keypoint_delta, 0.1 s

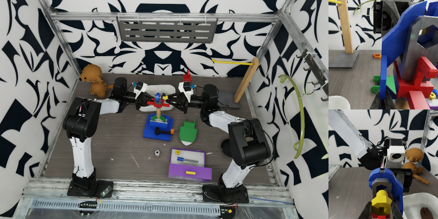R 21 667 516, -99 1 15, 15 0 99, 21. L -41 734 554, 99 3 -16, -16 -1 -99, 5. Camera 925, 0 82 57, 100 0 0

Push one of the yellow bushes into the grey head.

R500500500503500522497500479 L500502500501499504500499495
